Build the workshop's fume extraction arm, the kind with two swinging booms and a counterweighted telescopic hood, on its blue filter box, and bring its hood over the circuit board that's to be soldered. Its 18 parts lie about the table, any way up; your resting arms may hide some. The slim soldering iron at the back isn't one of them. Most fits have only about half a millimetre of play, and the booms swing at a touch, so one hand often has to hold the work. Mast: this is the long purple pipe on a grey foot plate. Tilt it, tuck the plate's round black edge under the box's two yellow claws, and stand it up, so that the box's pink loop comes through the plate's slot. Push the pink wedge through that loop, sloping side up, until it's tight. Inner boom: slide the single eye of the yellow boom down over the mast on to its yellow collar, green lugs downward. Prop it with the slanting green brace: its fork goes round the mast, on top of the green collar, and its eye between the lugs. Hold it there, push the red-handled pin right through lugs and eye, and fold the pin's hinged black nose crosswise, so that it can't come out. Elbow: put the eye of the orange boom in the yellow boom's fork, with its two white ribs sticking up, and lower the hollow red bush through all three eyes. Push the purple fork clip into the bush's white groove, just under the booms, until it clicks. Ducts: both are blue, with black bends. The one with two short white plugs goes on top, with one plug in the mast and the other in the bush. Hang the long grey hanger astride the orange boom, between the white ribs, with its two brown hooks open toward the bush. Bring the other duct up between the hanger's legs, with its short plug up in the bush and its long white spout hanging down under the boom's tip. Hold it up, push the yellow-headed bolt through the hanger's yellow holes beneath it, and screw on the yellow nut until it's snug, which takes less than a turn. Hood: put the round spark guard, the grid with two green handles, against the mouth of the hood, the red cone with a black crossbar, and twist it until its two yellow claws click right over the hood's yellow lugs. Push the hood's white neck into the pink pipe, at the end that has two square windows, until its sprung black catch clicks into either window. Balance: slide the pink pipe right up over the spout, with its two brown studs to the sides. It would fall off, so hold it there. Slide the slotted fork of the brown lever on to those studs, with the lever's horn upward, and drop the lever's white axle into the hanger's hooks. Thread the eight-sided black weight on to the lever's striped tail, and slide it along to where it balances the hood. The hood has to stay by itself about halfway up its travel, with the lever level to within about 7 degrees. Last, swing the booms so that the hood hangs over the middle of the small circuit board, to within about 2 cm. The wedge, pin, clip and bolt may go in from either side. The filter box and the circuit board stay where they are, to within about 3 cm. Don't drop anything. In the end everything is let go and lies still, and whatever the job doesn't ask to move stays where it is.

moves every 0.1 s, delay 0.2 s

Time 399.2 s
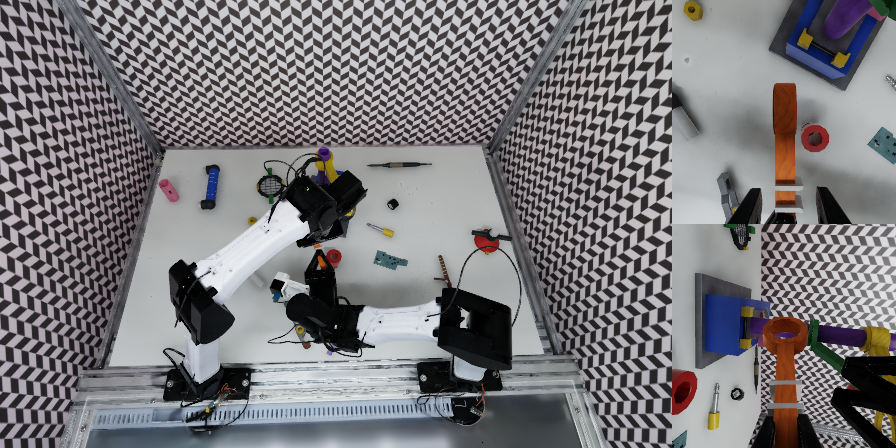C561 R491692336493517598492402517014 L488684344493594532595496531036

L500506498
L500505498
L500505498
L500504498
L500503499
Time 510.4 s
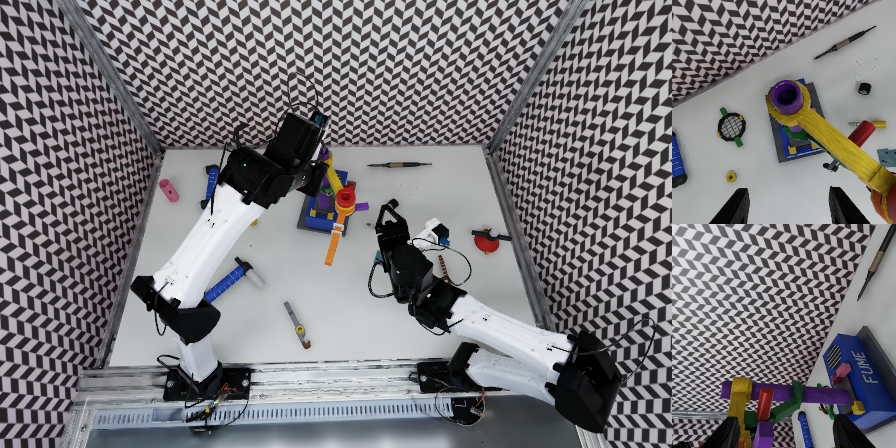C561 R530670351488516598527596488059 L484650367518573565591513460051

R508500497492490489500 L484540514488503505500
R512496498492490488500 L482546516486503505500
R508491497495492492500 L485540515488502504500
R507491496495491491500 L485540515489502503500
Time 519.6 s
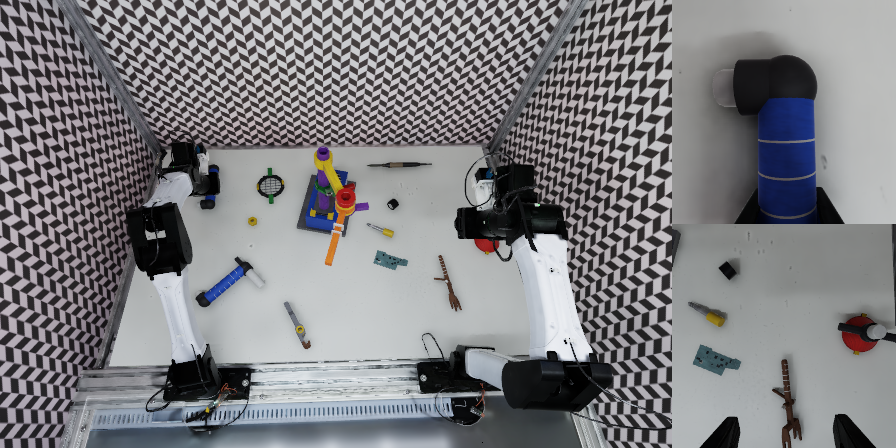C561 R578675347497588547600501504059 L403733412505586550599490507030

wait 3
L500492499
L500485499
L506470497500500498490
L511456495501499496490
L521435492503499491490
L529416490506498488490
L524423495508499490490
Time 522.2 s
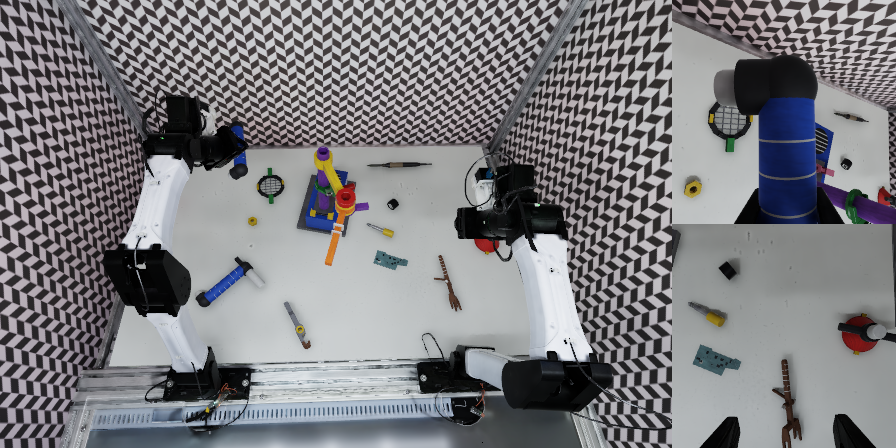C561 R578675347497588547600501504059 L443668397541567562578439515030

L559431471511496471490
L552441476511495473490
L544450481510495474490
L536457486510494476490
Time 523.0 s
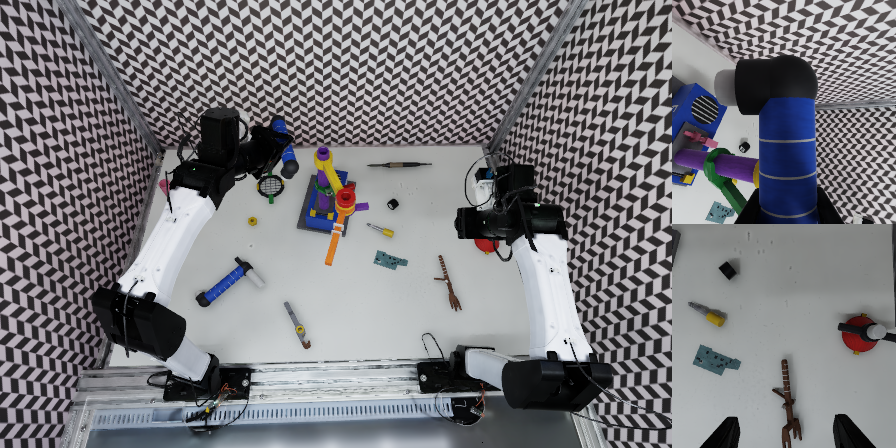C561 R578675347497588547600501504059 L476648383559541570545412514030

L529464485514492475490
L525467487513492477490
L524468487513492477490
L519467489513492478490
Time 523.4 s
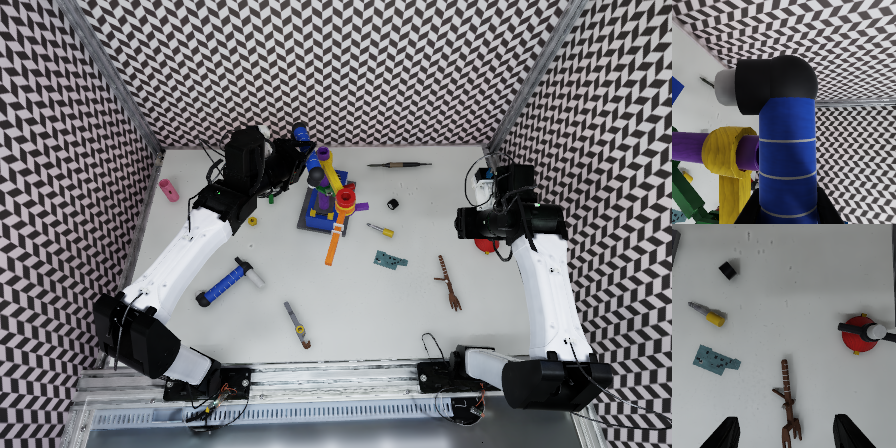C561 R578675347497588547600501504059 L489648377562528573528405512030

L515469489513492479490
L509468491512494482490
L506469492511495484490
L508472490510498486490
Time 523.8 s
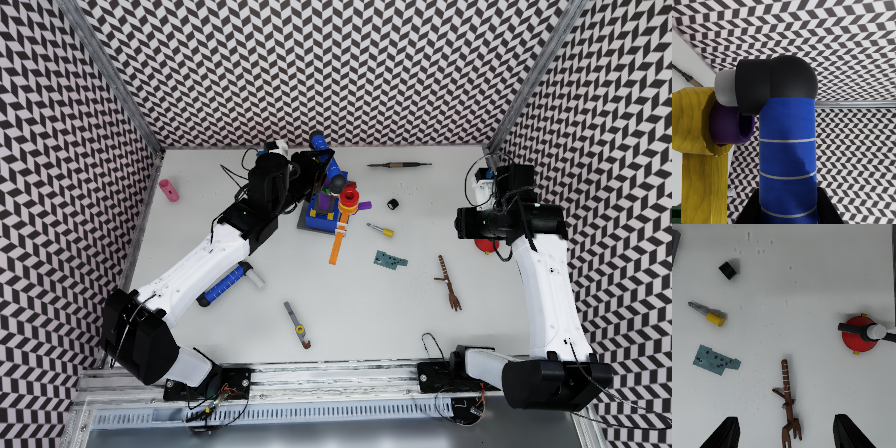C561 R578675347497588547600501504059 L498648375560516578514401509030

L511475488509499488490
L511480488508501490490
L508483489507501492490
L500489496506499494490
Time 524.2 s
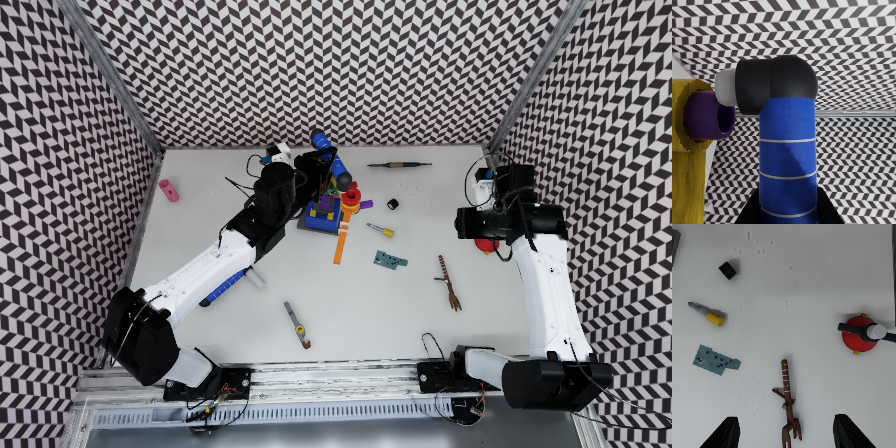C561 R578675347497588547600501504059 L501646374558506581505400504030

L497492499505498495490
L497495498505499495490
L498497498505500496490
L499495498505500496490
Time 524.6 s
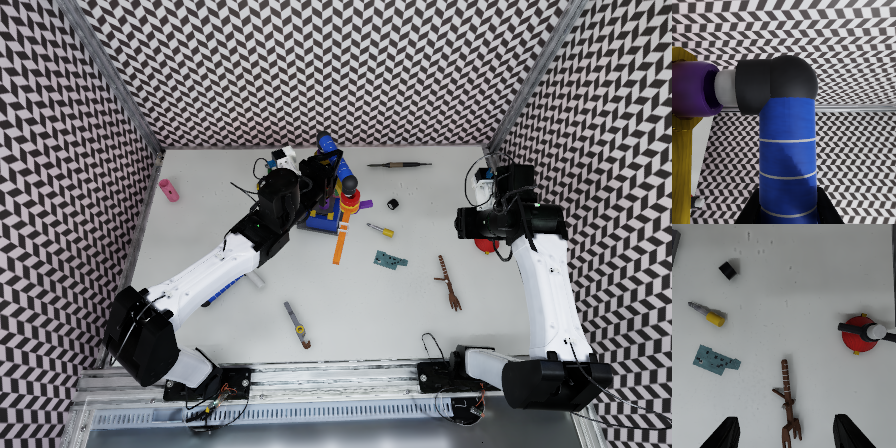C561 R578675347497588547600501504059 L502646372558503581502400503030

L499492498504500497490
L499490499504500497490
L499492499504500497490
L499492499504500497490
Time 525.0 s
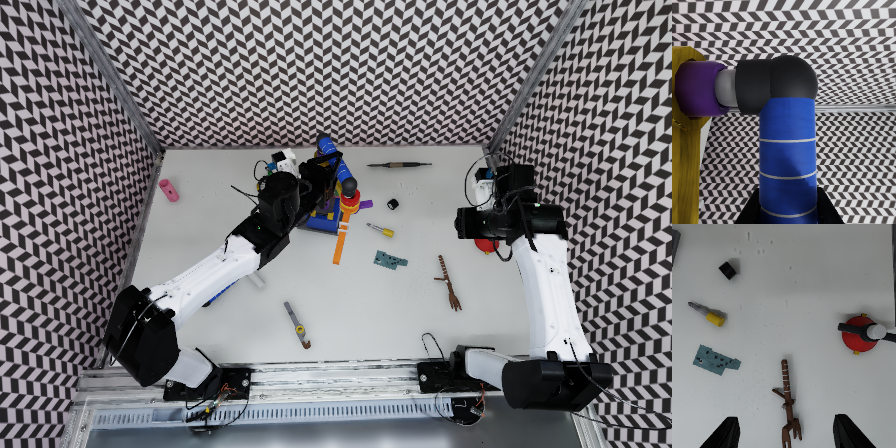C561 R578675347497588547600501504059 L502647372558502581501400502030

L499492499504500497490
L499493499503500498490
L499495499
L499497499
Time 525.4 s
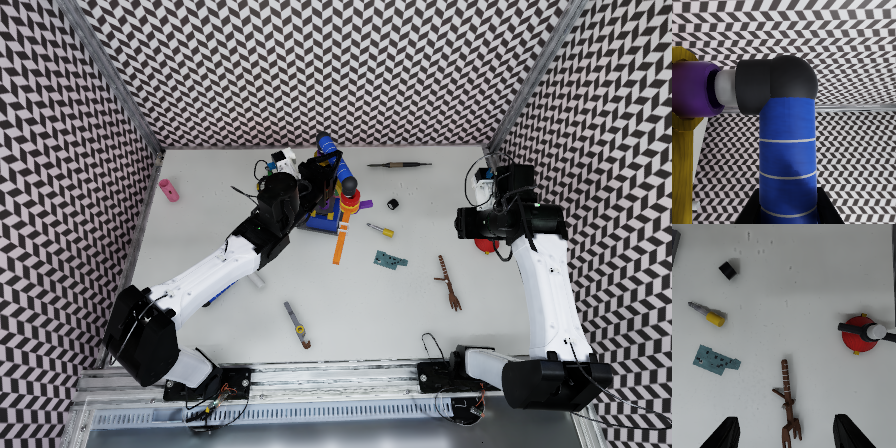C561 R578675347497588547600501504059 L502646372558500581500400500030

L499498499
hold
hold
hold
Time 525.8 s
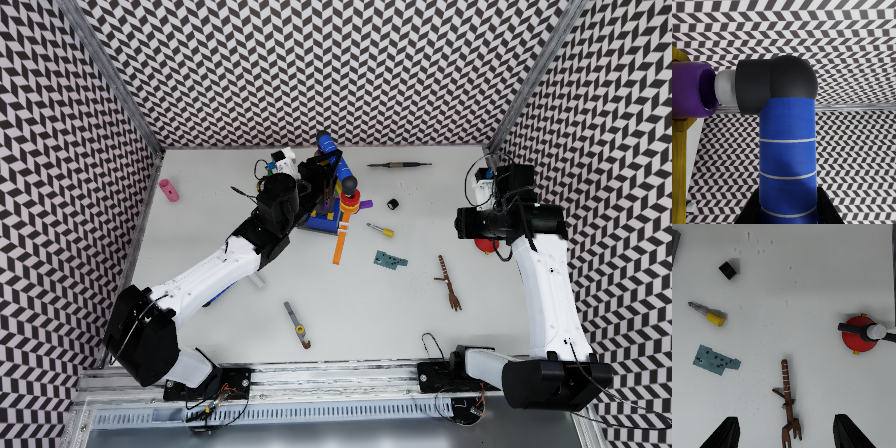C561 R578675347497588547600501504059 L502645372558498581498400499030

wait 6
R489496498502495498500
R478492497503491496500
R466487494506485493500
R462482492508483492500
R472483492508487493500
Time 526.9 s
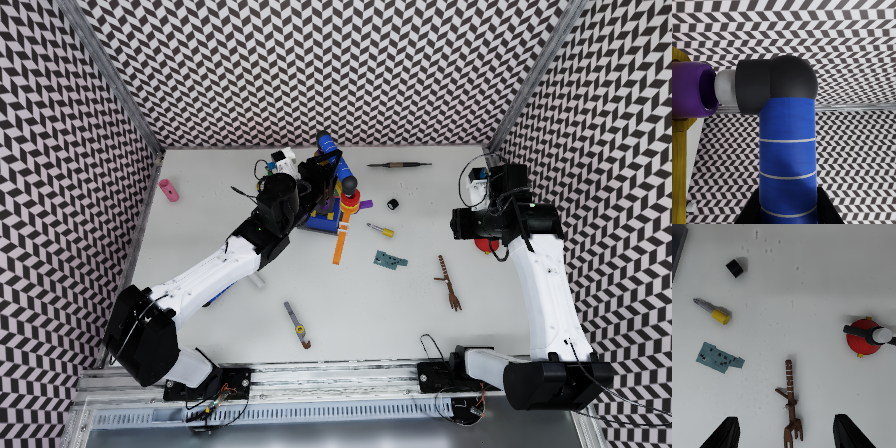C561 R573675347496588547600499510059 L502645372558498581498400499030

R474484493508487492500
R471484494508486491500
R474485495508487493500
R473481495509487493500
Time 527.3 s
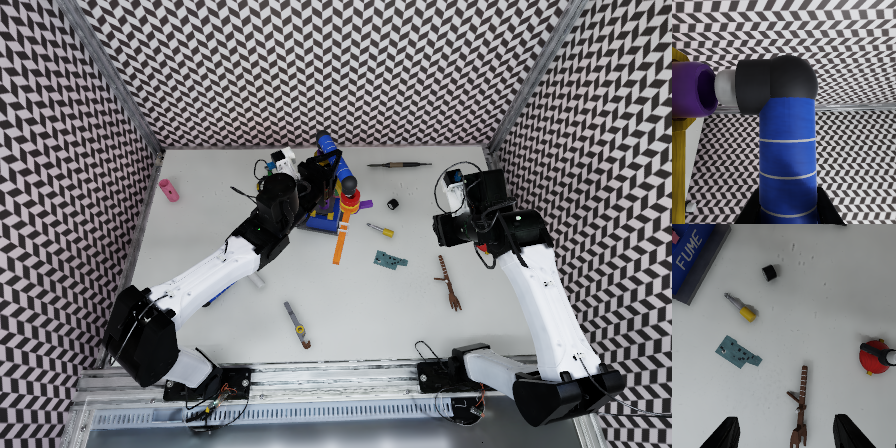C561 R562671344493585552596492527059 L502645372558498581498400499030

R472479494510486492500
R474480495509487493500
R473481495509486493500
R472481495509486492500
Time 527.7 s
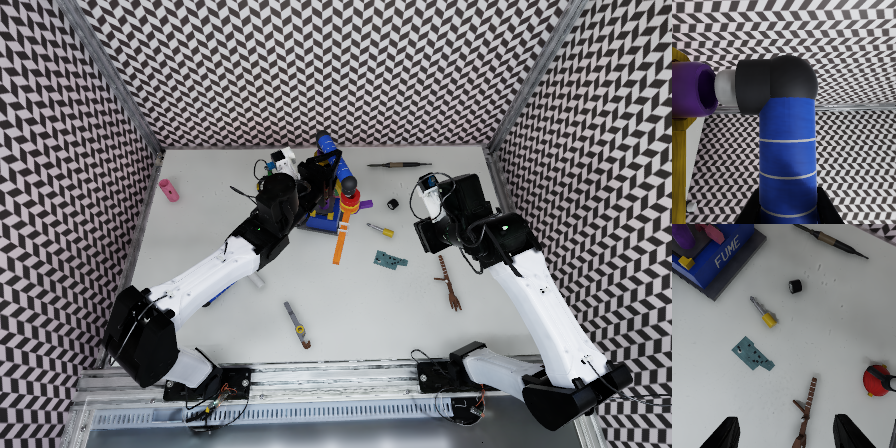C561 R551667342489582556589483542059 L502645372558498581499400499030

R475484496508488493500
R472484496508487492500
R471485497508486491500
R473487497507487492500
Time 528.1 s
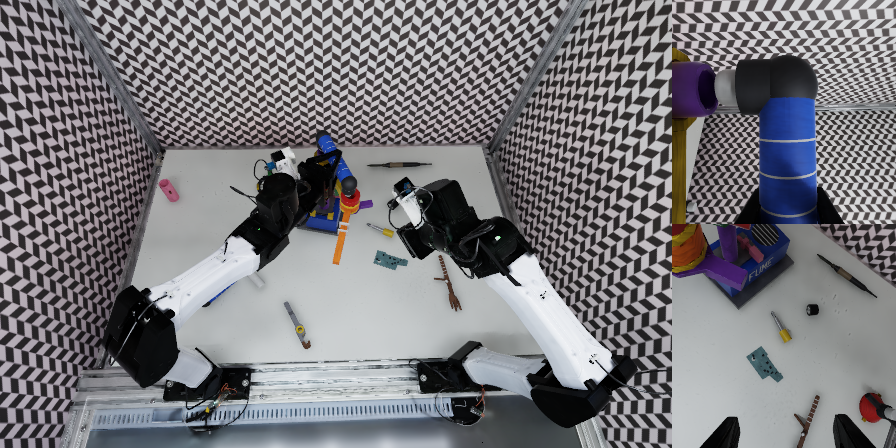C561 R541662339484578560580475554059 L502645372558498581499400499030

R473487497508487492500
R476487497508488493500
R473486497508487493500
R483489500506492495500
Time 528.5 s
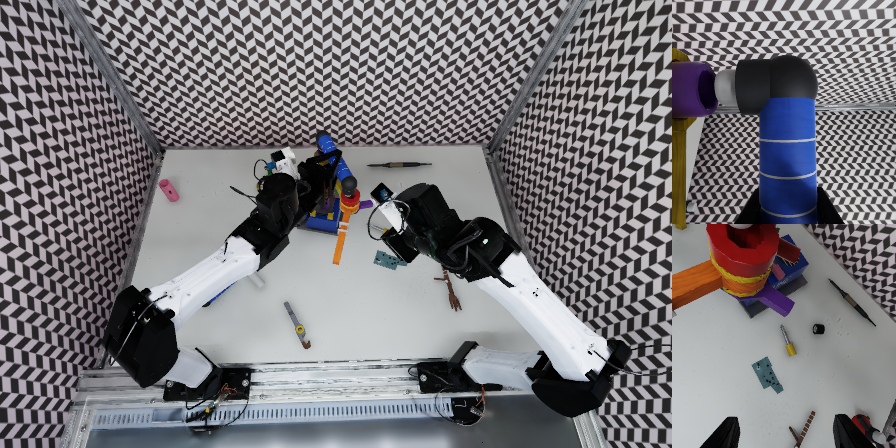C561 R531659337480576562569466564059 L502645372558498581499400499030

R486490501506493496500
R488491500505494496500
R486491499505493496500
R487491499505494497500
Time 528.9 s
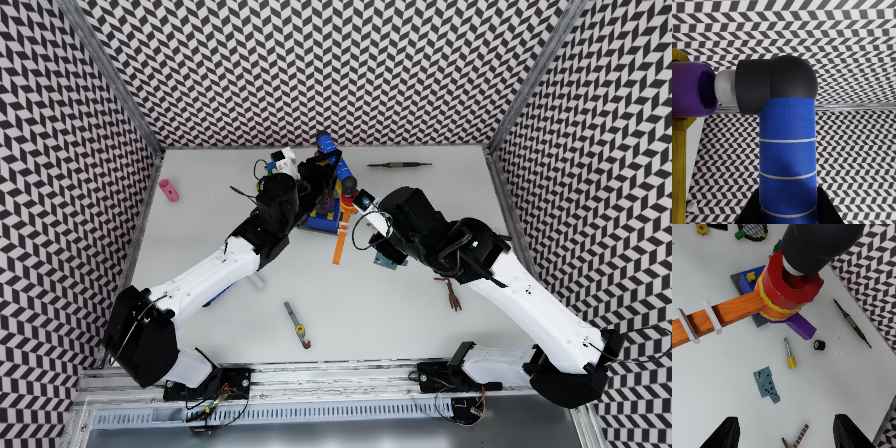C561 R524656336477574563560460569059 L502645372558498581499400499030

R490493500504495497500
R491493500504496498500
R491493500504496498500
R491494499504496498500
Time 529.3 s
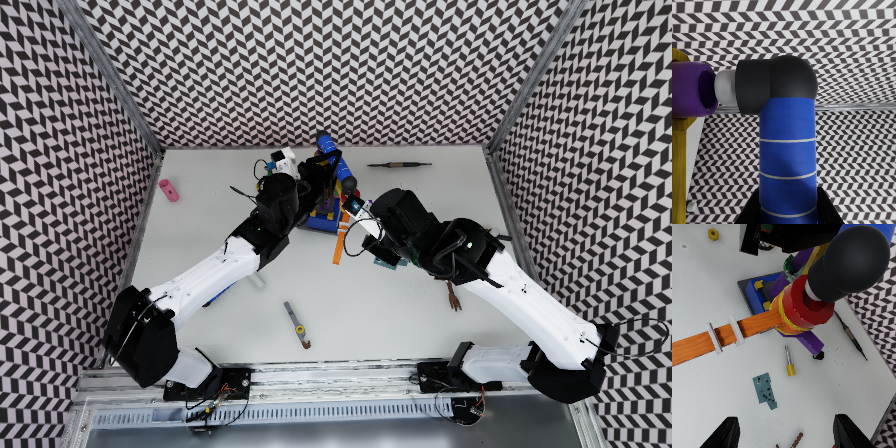C561 R520654335474572564554456572059 L502645372558498581499400499030

R492494500503496498500
R494494501503498499500
R497496501
R498497501
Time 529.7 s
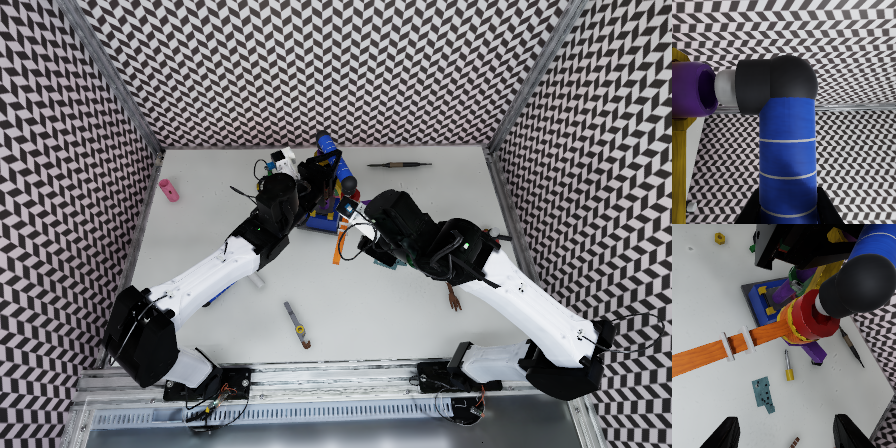C561 R518653334473572564551454573059 L502645372558498581499400499030

R499497501
R499497501
R499497501
R499498501
R499498501
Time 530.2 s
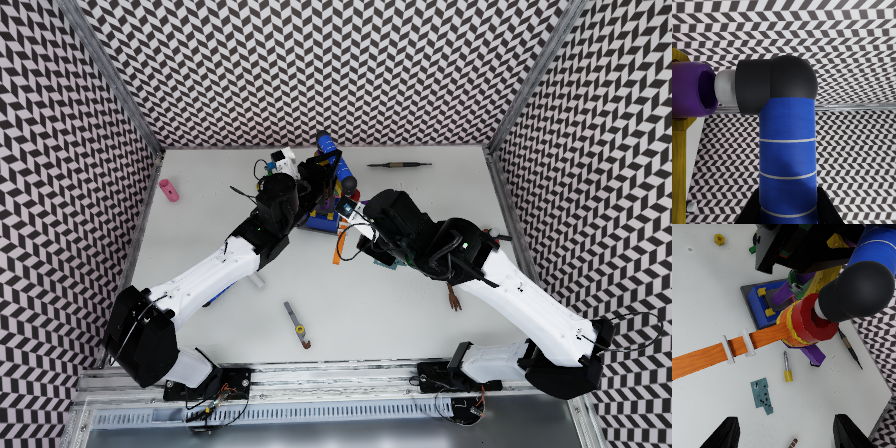C561 R518653334473571565550453573059 L502645372558498581499400499030

hold
hold
hold
hold
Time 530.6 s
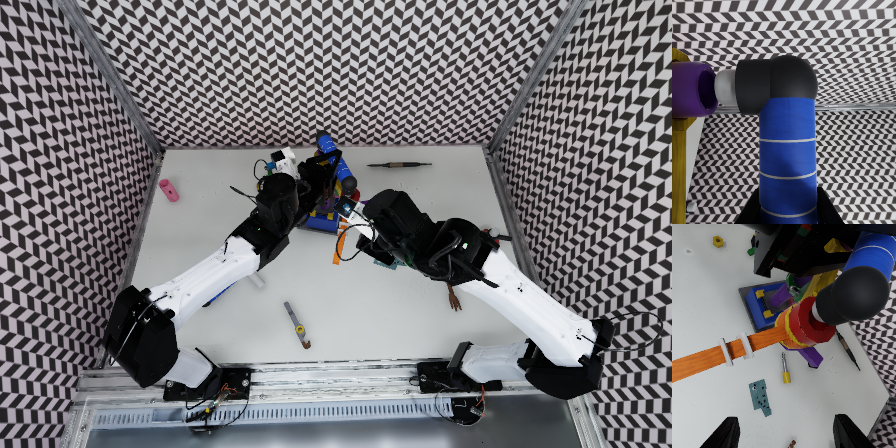C561 R517653335473571566550452572059 L502645372558498581499400499030

L501499500501498499490
L502499500501495499490
L502499500501496499490
L502499500501497499490
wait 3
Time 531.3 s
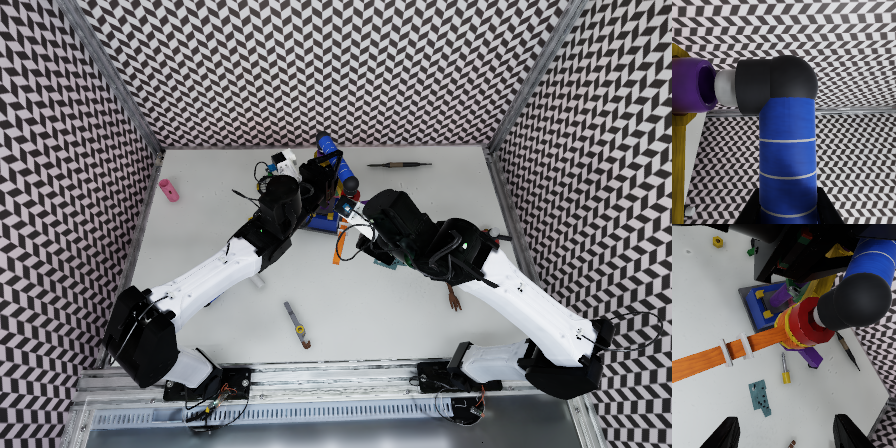C561 R517653335473570566550452572059 L502645371556498583498400499030

L502500501
L503502500
L502503501
L502504501
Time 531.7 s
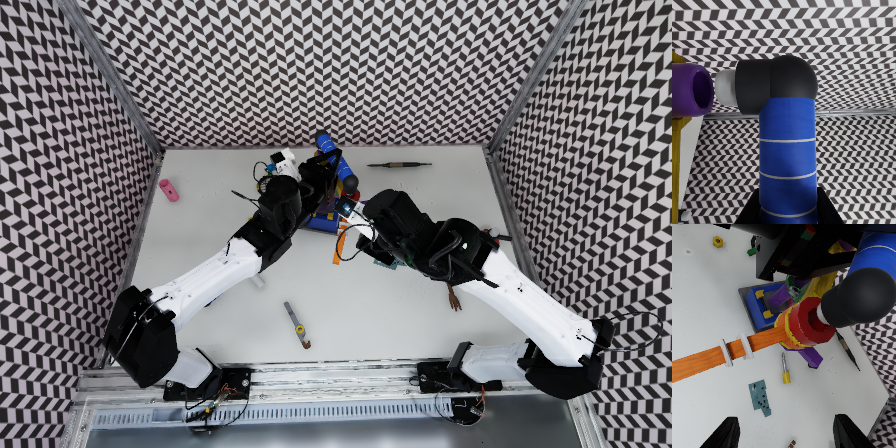C561 R517653335473570566550452572059 L502644372555497584498400497030

L501505501
L501505501
L501505501
L501505501
L501503501
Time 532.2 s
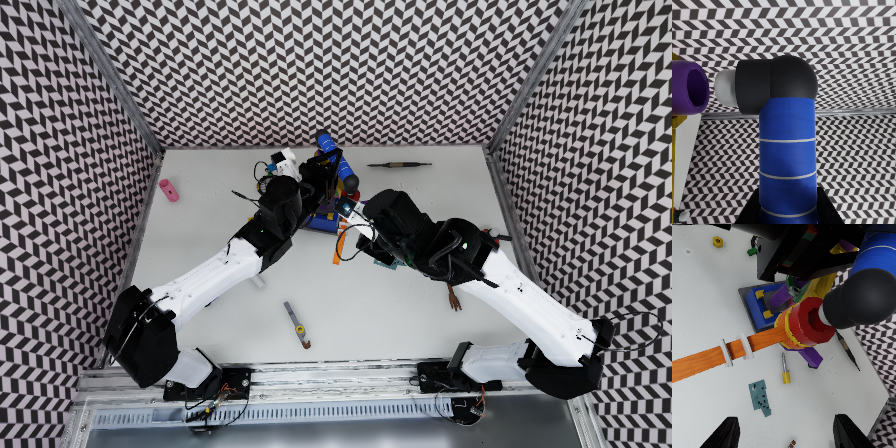C561 R517653335473570566550452572059 L502643372555496584497400497030

L500502500
hold
hold
hold
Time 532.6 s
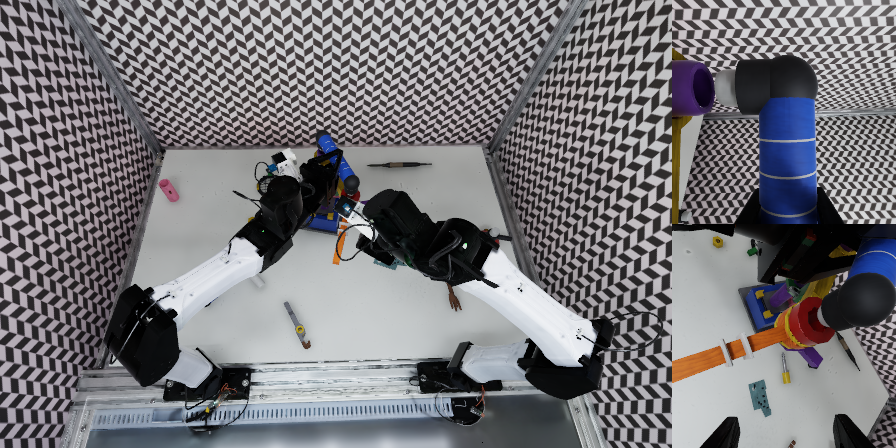C561 R517653335473570566550452572059 L503644372555496584498400497030

L500502500
L500504500
L500505500
L500507500
L500507500
L500506500
L500504500
L500504500
L500506500
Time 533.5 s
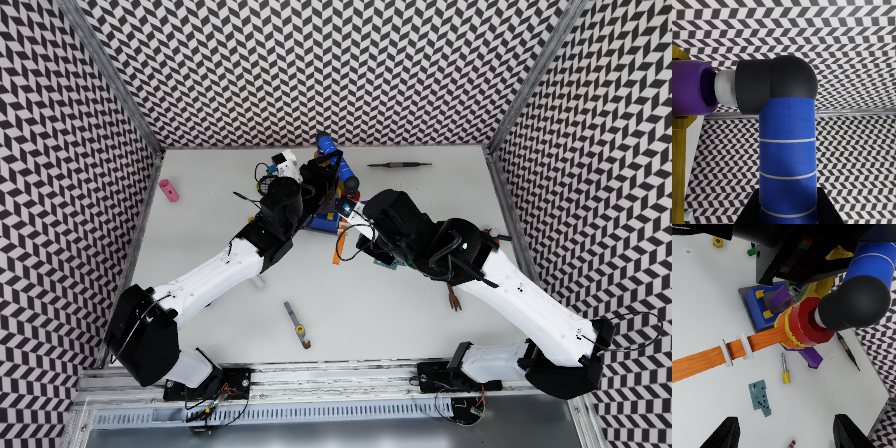C561 R517653335473570566550452572059 L502645372555496584498400497030

L501507500
L500507501
L500506501
L500503500
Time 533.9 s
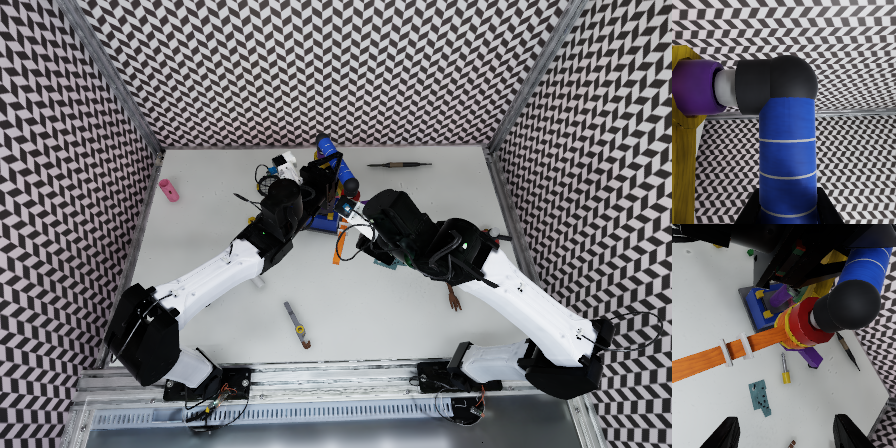C561 R517653335473570566550452572059 L503647372555497584498400498030

hold
L500502500
L500502500
hold
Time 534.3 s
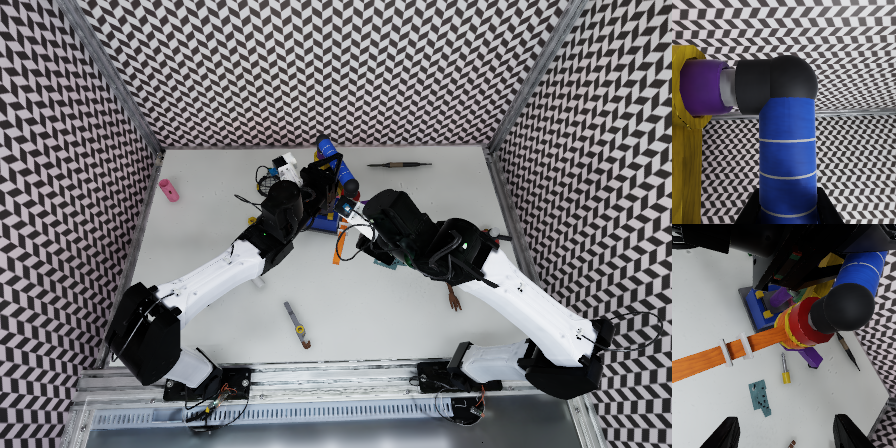C561 R517653335473570566550452572059 L503647372555496584498400497030

hold
L500502500
hold
L500502500
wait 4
L500504500
L500507500
L500509501
L500509501
L500506501
L499502501
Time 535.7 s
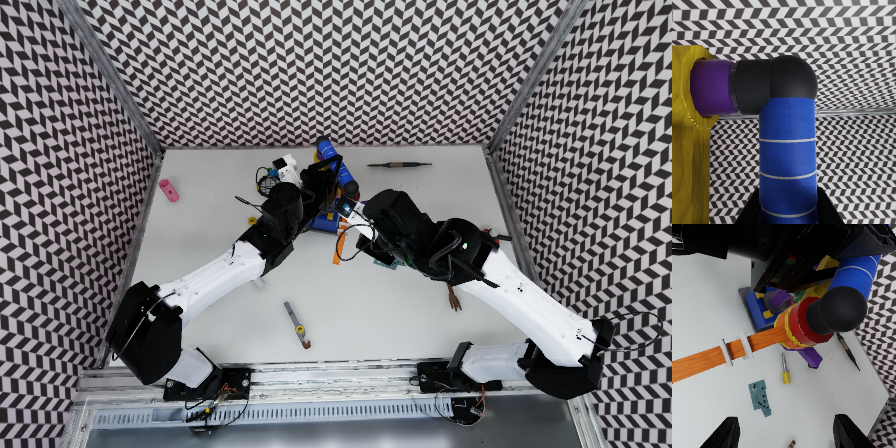C561 R517653335473570566550452572059 L502648372555496584498400497030

L499503501
L500503501
L500503500
L500503500
L500503500
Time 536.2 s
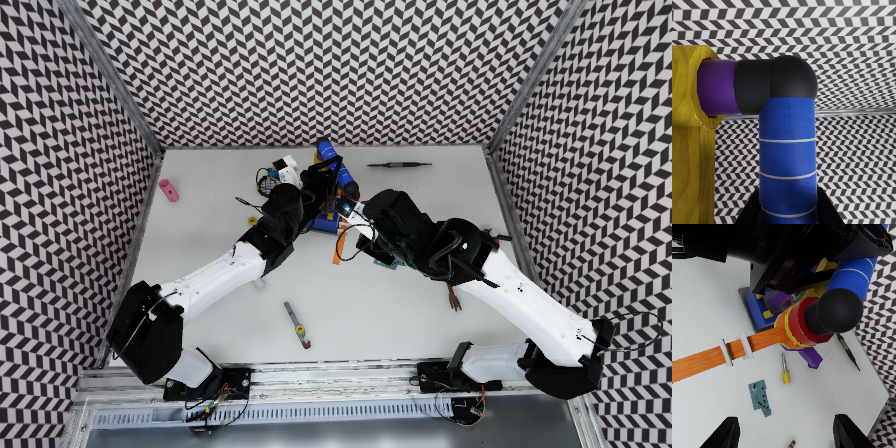C561 R517653335473570566550452572059 L502649372555496584497400497030

L500503500
L500503500
L500503500
L500503500
L501503500
L500503500
L500502500499500500514
L500503500499500500514
L500502500499500500513
L500497500
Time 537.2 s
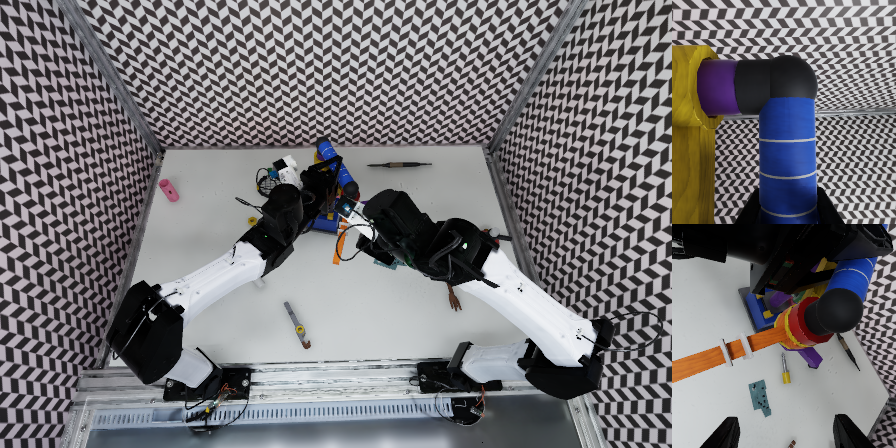C561 R517653335473570566550452572059 L502650372555496584498400497036

L500496501
L500496500
L500496500
L501496500
L500496501
L500496501
L500496501
L501496500
L500496500
L500496501
L500496501
L500496500
L500497500
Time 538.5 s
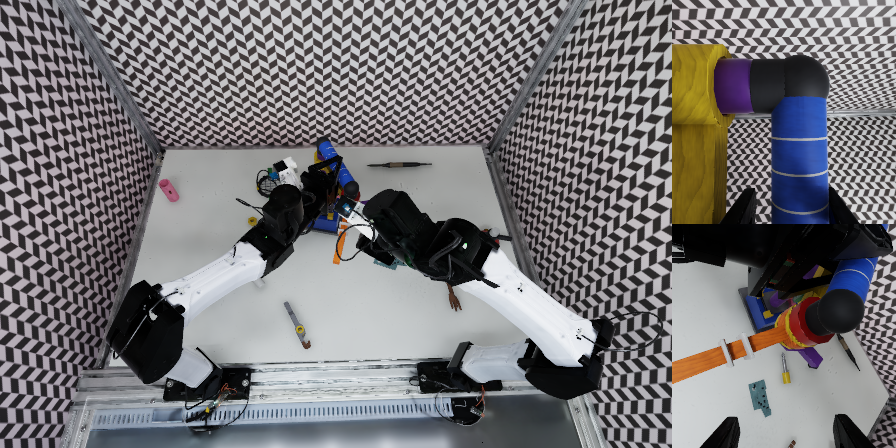C561 R517652335473570566550452572059 L503651372555497584498400498043

L499496500
L500496499
L494495496
L489494493
L480495488501500500500
L472496482
L473497483501501502500
L480499487
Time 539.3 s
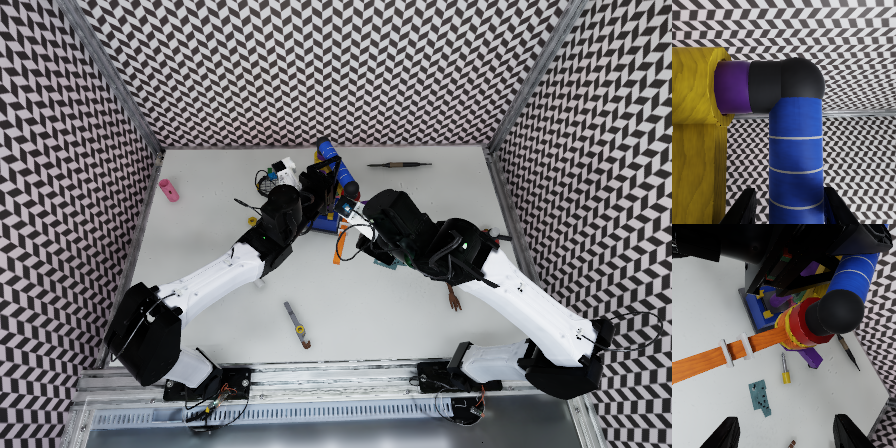C561 R517652335473570566550452572059 L501650371555497584498400498043

L488502490500502504500
R501500500 L491509492499503505500
R497506487497501499473 L491509492498502506500
R493512474495503499473 L490507492499502506500
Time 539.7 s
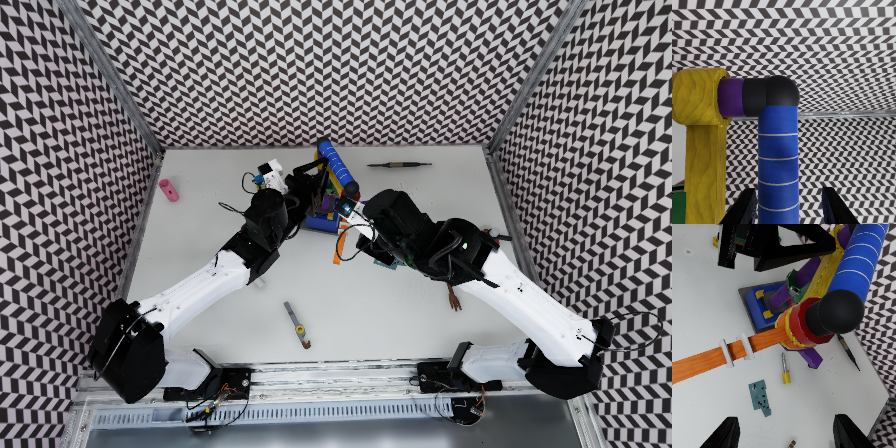C561 R517653335473570566550452572059 L495648368554497584498400498043

R491518463493505499485 L491505491500502506500
R495522462492509498500 L491505492500502506500
R500525465492512497500 L491506493500502506500
R500528466492513496500 L492506493500502505500
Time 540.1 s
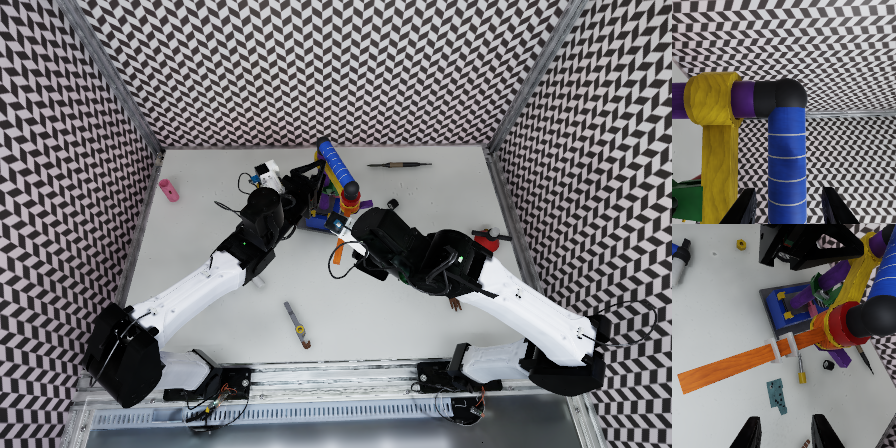C561 R512654325470573561548456576033 L493649367555500584501400500043

R499531467492514496500 L492506493500502505500
R497532468492514495500 L492505492500503505500
R497532469492514495500 L492505492500502505500
R496531470492514495500 L492504492500502505500
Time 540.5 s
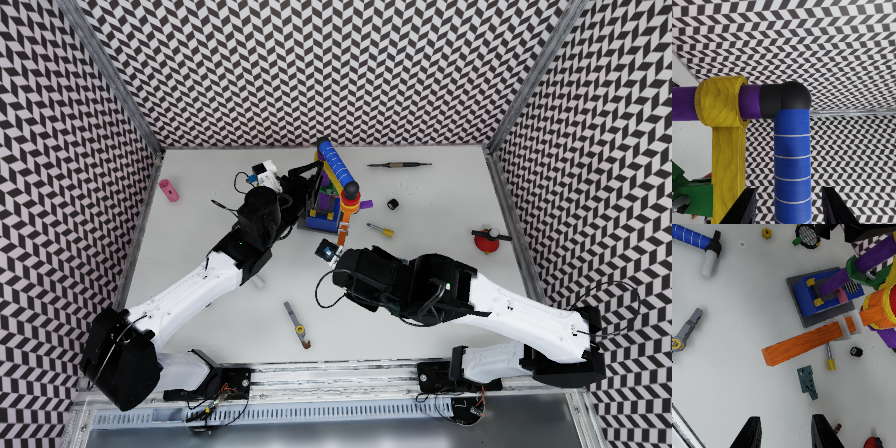C561 R509659311472578556551463577033 L492650367555503583505400501043

R495530471492514496500 L492504492500502505500
R494531472492514496500 L492504493501502505500
R492532473491515496500 L491503493501502504500
R491533473490514496500 L492503493501502504500
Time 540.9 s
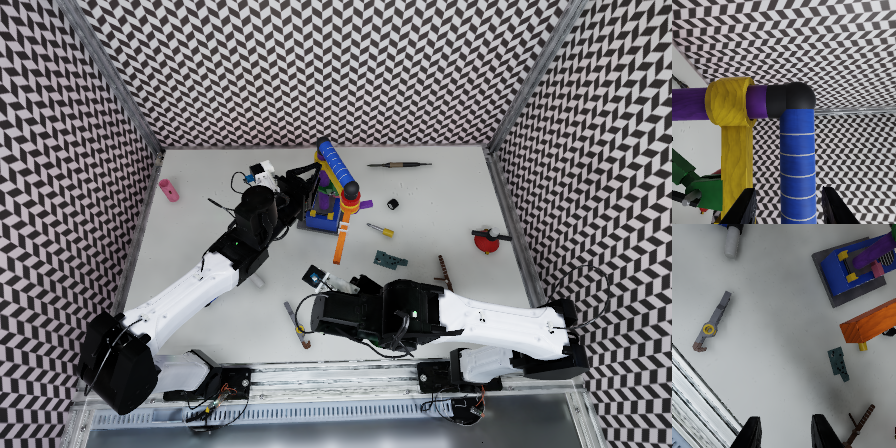C561 R505668300478583550556469577033 L491651366556506583508400502043

R488535474488515496500 L492504492501502504500
R486535476487515496500 L492505492500502505500
R485535478487514497500 L492505493500502505500
R483537485486514497500 L492505493500502505500
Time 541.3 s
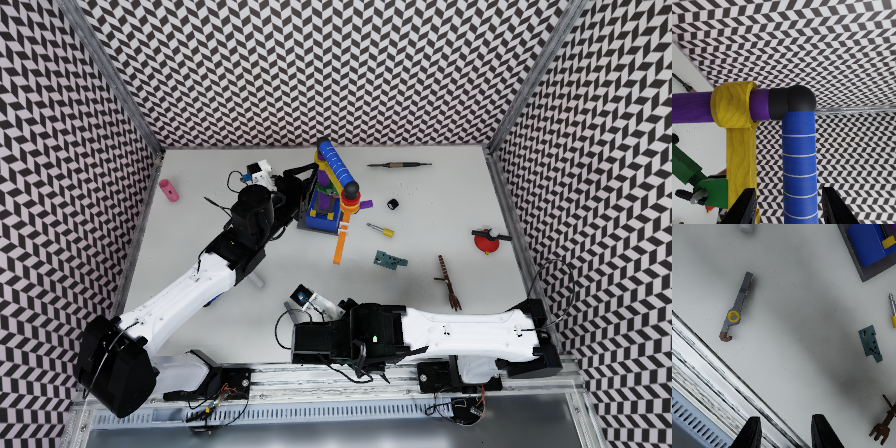C561 R500677291485589544563475573033 L489651366556507582510401502043

R481538490485514498500 L492504493500502505500
R480536495486514498500 L492502493501502504500
R478535504486513499500 L492501492501502504500
R477534512486513499500 L492501493501502504500
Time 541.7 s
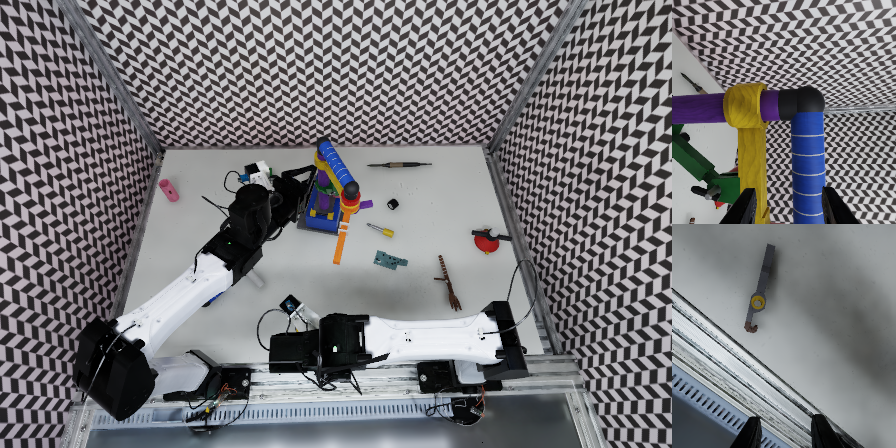C561 R494688285492594532570482569033 L488653366556511582513401504043

R477532516487512500500 L493501493501503504500
R484525512491508499500 L494501493501502503500
R488521511492506499500 L495500493502502503500
R491516512493505499500 L495498493502502503500
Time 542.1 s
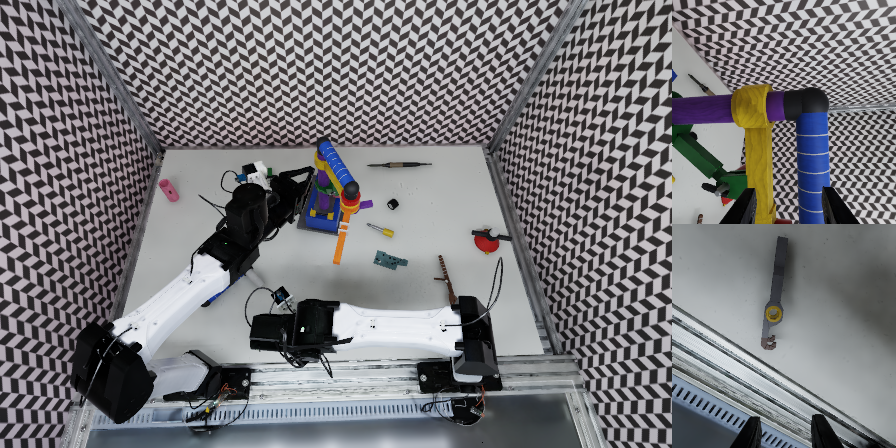C561 R487698288496598520578491562033 L486653365557513581516401505043

R491515513494505498500 L495498493502502503500
R494516514495504497500 L494498494502502502500
R496516511496503496500 L495497494502502502500
R498514509496502496500 L495496494502501502500
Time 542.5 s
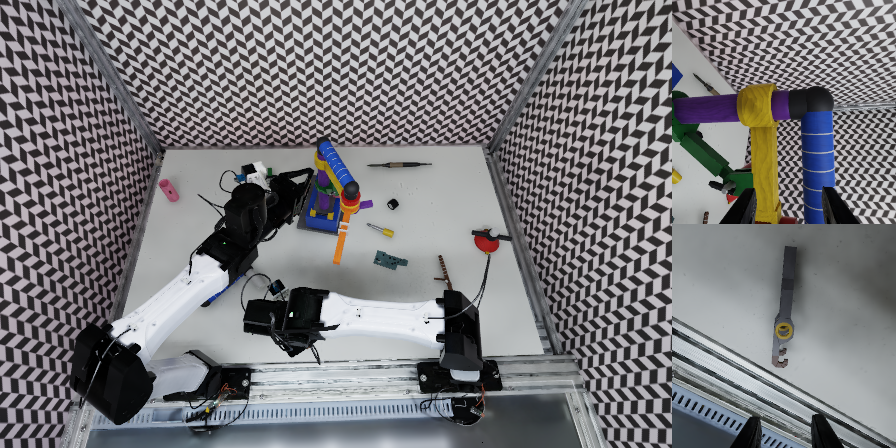C561 R482701291495599514581496558033 L486654365557515581518402505043

R499513509497502497500 L496496494502501502500
R500512509497502497500 L496495494503501501500
R500512509497502496500 L496496495
R500513509497502496500 L497500497
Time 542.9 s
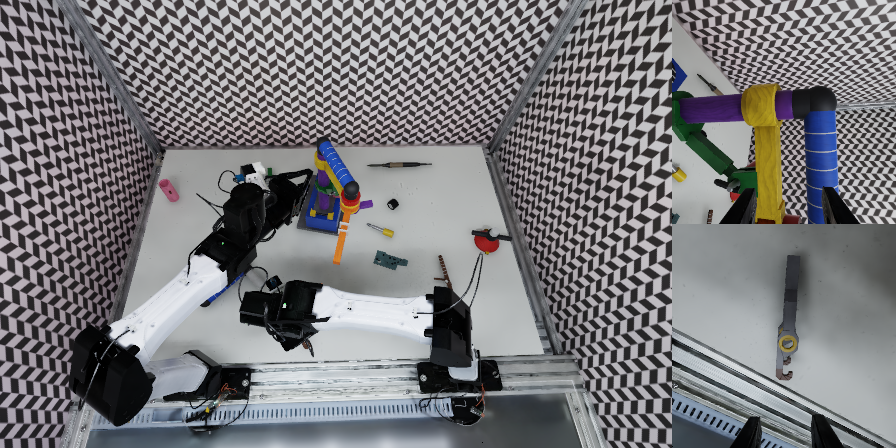C561 R480704293495599511582498557033 L485654364557516581519402505043

R501512507498501496500 L498504499
R504510505498501496500 L500505500
R505508504499500496500 L500502501
R505508504499500496500
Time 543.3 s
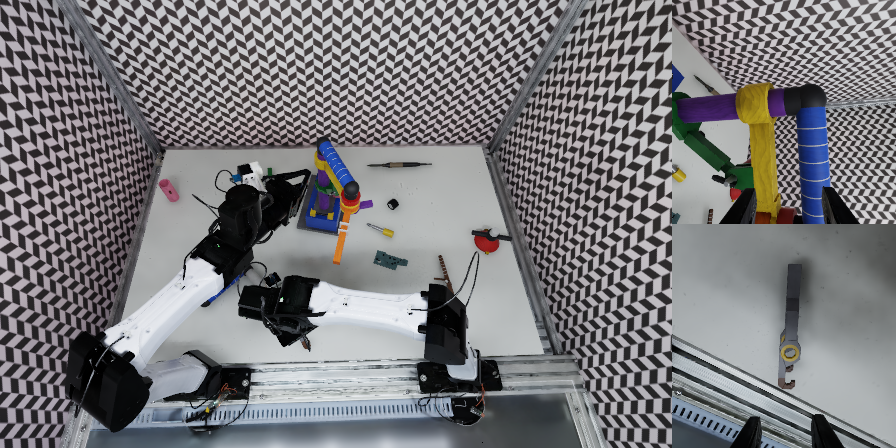C561 R479705294495599509583499555033 L484653363558515580520402503043

R505508504499501496500
R505508504499501495500
R505508503499501496500
R505505501500500497500
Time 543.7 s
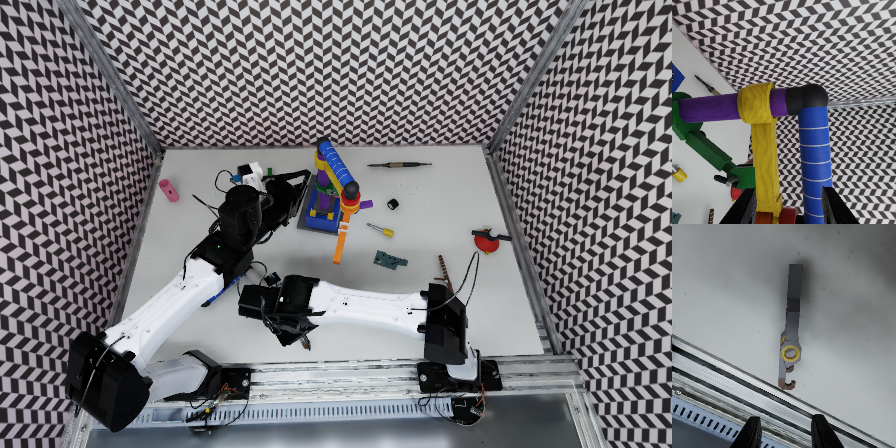C561 R479705295495600508583499556033 L484653363558514580520402503043

R504502500
R504501499
R504501499
R504501499 L500502500
R504501500 L500502500
R503500500
R502499500
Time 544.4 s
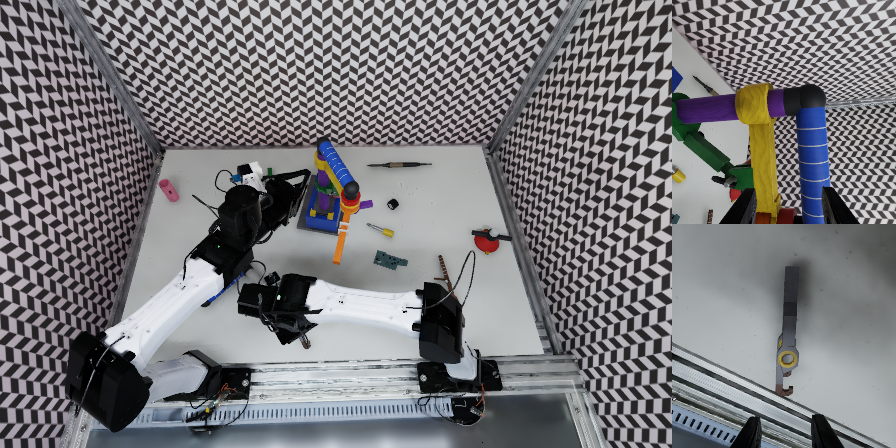C561 R479707296497600508583498555033 L484653363558514580520402503043

hold
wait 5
R495507511497503500500 L498501500499501502500
R489515522493505499500 L496502499499501503500
R489515520493504499500 L497502499499501503500
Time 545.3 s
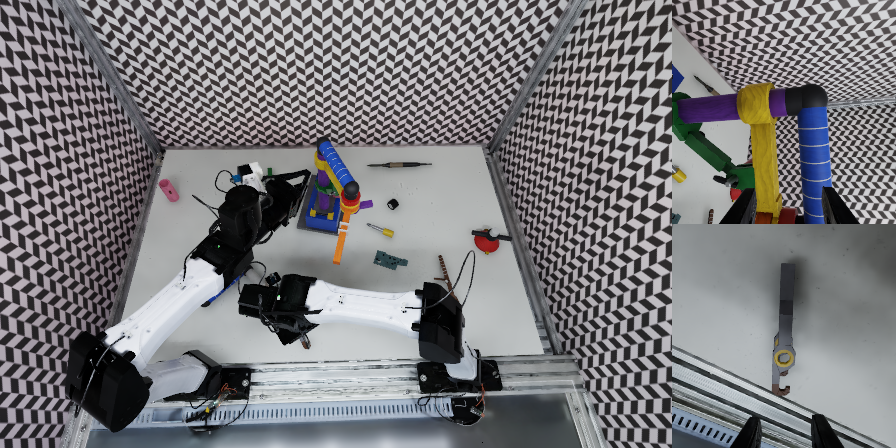C561 R479707296498600508583497555033 L484653363558514580520402503043

R489514511494502500500 L499501498
R494508498496500500500 L500500497
R493503493497499501500 L500499498
R493502493497499501500 L500498498
